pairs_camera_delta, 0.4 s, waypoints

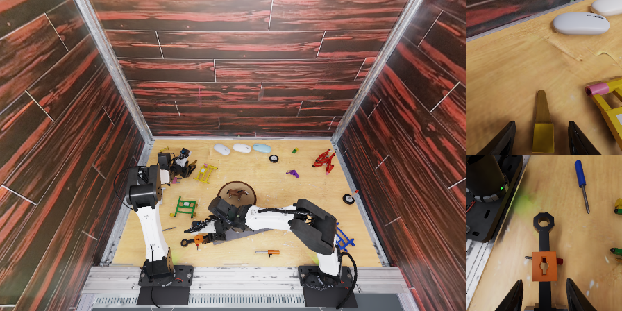R -117 330 814, -69 57 45, -23 -76 60, 47. L -239 52 1098, 48 -21 85, 82 46 -35, 52. Camera 911, 0 -62 -78

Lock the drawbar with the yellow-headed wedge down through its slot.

R: position x=+0 y=+0 z=+0 grip=-1 | L: position x=+0 y=+1 z=+0 rotation rx=-0.2 ry=+0.3 rz=+0.4 grip=-46
